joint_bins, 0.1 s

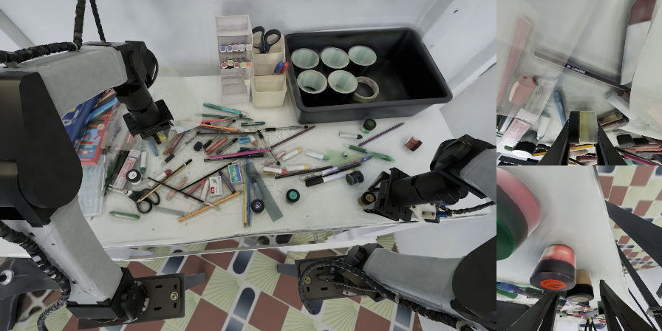R joints -45 83 40 -52 -14 74, 162 -334 22, 12 23 -97, -87 49 1, 55. L joints -6 120 88 -60 0 -32, 382 188 28, -3 0 -100, 43 -90 -2, 30. Camera 47 -2 564, 39 -7 -92, -10 -99 3

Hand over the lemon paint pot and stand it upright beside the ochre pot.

128 124 134 118 128 128 154 127 123 131 124 130 137 63
